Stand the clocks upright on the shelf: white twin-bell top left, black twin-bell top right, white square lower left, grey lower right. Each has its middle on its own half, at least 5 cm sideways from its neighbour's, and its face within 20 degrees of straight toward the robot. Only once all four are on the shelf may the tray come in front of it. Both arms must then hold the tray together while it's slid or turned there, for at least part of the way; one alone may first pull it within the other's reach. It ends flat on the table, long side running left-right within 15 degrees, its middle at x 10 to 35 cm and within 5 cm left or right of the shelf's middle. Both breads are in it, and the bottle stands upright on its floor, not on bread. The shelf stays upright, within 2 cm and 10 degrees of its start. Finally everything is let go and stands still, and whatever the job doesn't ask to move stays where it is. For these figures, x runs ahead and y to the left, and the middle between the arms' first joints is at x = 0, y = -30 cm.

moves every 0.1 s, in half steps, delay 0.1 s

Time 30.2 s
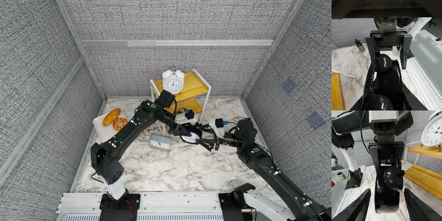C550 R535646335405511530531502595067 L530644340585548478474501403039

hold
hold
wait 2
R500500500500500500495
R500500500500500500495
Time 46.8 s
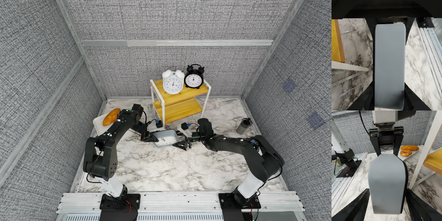C550 R510686349403525506509511599071 L490685355572569493497493400045

hold
hold
hold
R500500500500500500495
R500500500500500500495
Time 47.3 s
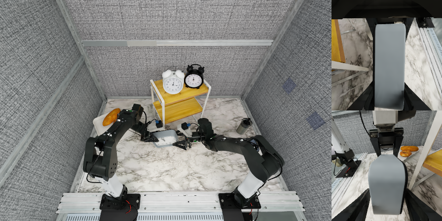C550 R510686350403525506509511599068 L490685355572569493497493400045

hold
hold
hold
hold
R500500500500500500460
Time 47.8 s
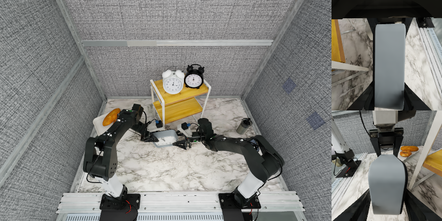C550 R510686350403525506509511599064 L490685355572569493497493400045

R500500500500500500460
R500500500500500500460
R500500500500500500460
R500500500500500500460
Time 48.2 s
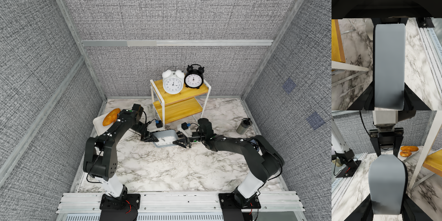C550 R510686350403525506509511599045 L490685355572569493497493400045

hold
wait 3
L500500500500500500528
L500500500500500500528
L500500500500500500525
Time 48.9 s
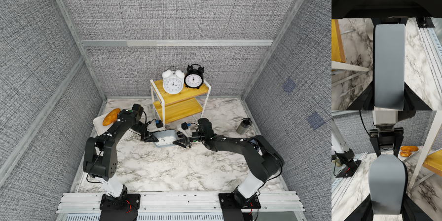C550 R510686350403525506509511599045 L490684355572569493497494400059

R500496498
R500492498 L500504500
R500492498 L500504500
R500490498 L498504500
R498488500 L496504499
R498488500 L484492500496498501500
R500486500505498503490 L471480501
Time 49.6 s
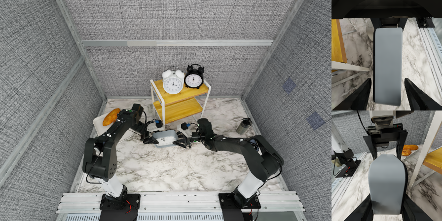C550 R510687350404526506509512599045 L489684355572569494497494400071

R515470504510502506490 L456462505498492500500
R532454507516506508490 L448448506500488498500
R567422506530514515490 L471462499502482493500
R596394507544520520490 L497474495505478486500
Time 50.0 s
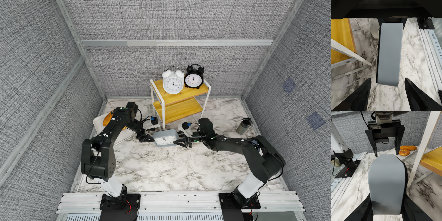C550 R512685351404525509512510599045 L483680357573569497503493400071

R612370504559524523490 L527494491507474478500
R612360502571526522490 L545512499507468471500
R606356495579526520490 L556514503510468465500
R599356492582528515490 L560504508512470458500
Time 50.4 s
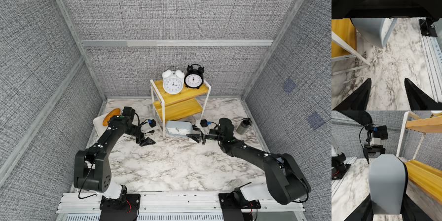C550 R531667353405510530529487595045 L485681352578562507515493401071

R586350498581528513490 L554486510513472454500
R579344502581530513490 L551476508515476451500
R566340511577530512490 L545468506514482455500
R560330518573530513490 L536464506513486462500
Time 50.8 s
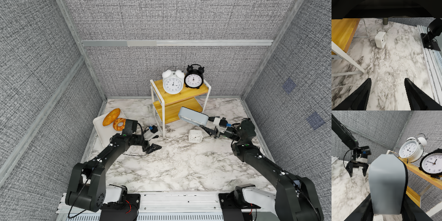C550 R545646355411490544544456578045 L492685348586547519526490404071

R555314530568530516490 L524462515512490472500
R555306538565532521490 L514468515512494481500
R559322558549530525490 L508474517510496489500
R566340577534528529490 L506484509509498494500
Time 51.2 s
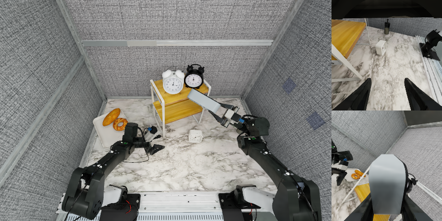C550 R551621359417470546553435554045 L495682348591535524529489405071

R575368599514526534490 L504490507507498496500
R581388614500522535490 L503492505506500499500
R584430624486518534490 L503494503
R585462630474514535490 L500496502
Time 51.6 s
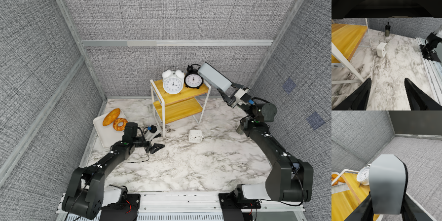C550 R560602374424457549564435542045 L495681349591533525530490405071

R583500622463510534490
R580520616458508531490
R578546611453506528490
R575564607449504527490
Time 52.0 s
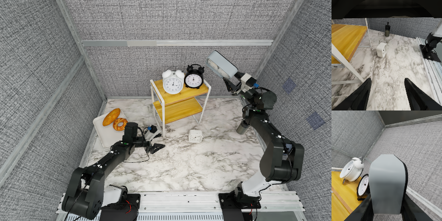C550 R571604392430458558571449549045 L495681349591533525529490405071

R567592605445500526490
R559614601442496522490
R543630592443492520490
R532638583445490520490
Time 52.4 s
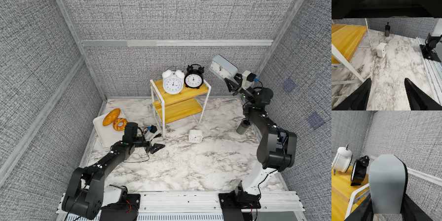C550 R581620408432469567574471561045 L495681349591533525529490405071

R515642568450488516490
R502642559456486515490
R489636546465486510490
R480630538471486509490
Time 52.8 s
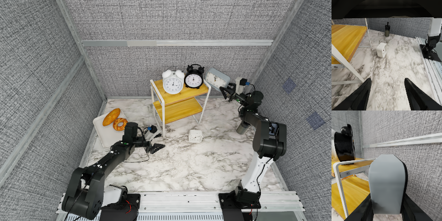C550 R583646418429483568570495571045 L495681349591533525529491405071

R479596524481488507490
R475564514491490504490
R479520505500494502490
R486492503508498500490
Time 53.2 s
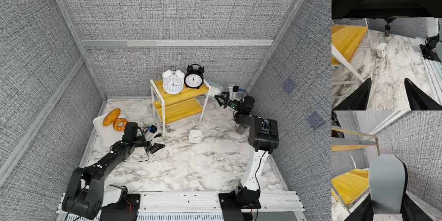C550 R581665421425491566565510575045 L495681349591533525529491405071

R493480504510500500490
R495482505508502500490
R498484507506502501490
R498486507506502501490
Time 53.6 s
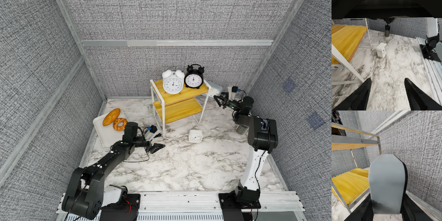C550 R580665421424490565564509576045 L495681349591533525529491405071

R498488507
R499494504
R499502504
R503506505
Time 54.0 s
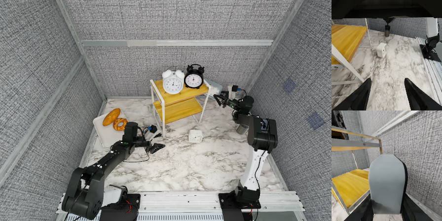C550 R579663421424488564564506577045 L495681349591533525529491405071

R503506505
R503504503
hold
hold
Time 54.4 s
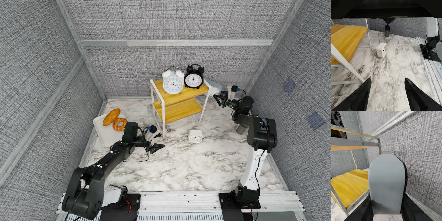C550 R579664422425488565564507576045 L495681349591533525529491405071

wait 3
R491500496
R482502494496498501490
R466504488497496503490
R453506483495494503490
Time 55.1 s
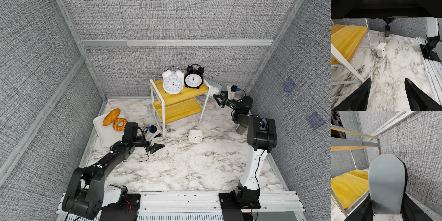C550 R578664422425488565565507576045 L495680349591533525529491405071

R452504479495492503490
R456496478498490500490
R466486479502486500490
R471484480504484499490
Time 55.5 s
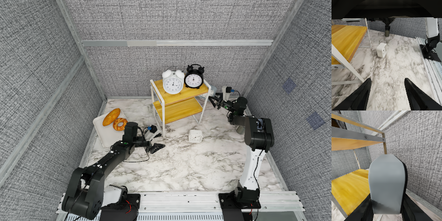C550 R570667421422489562561511579045 L495680349591533525529491405071

R469482481504480499490
R463482484506476499490
R458484490506472499490
R457494494503472497490
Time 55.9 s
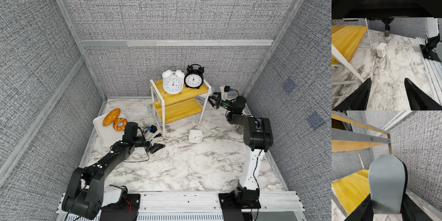C550 R566664419418488556555510583045 L495680349591533525529491405071

R458506498500472498490
R459508500498472499490
R458508504498472499490
R456506505497474497490
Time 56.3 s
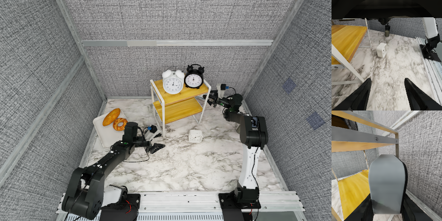C550 R560664421412487546545509589045 L495680349591533525529491405071

R456504506497474497490
R456506506495476497490
R457510508493476498490
R457518510489478498490
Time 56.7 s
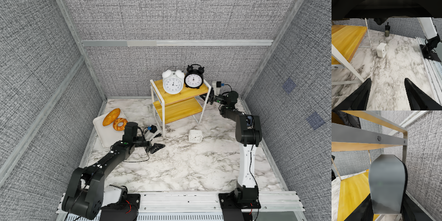C550 R554662423407486535535505594045 L495680349591533525529491405071

R458522512489478498490
R458524512487480499490
R467528510487482497490
R475530506487486497490
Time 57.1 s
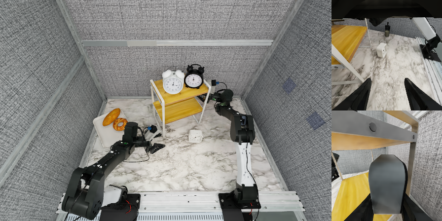C550 R547663425404486526526504597045 L495680349591533525529491405071

R488532503487490497490
R497534503489494498490
R499534502489496498490
R499532502491498498490
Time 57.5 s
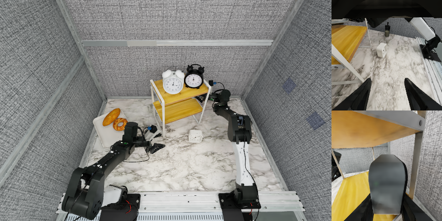C550 R545666426403487523522507597045 L495680349591533525529491405071

R500526500493498498490
R500522500493498498490
R500522498493498498490
R500522498493498498490
R500522500493498498490
R500522498493498498490
R500522498493498498490
R500522500493498498490
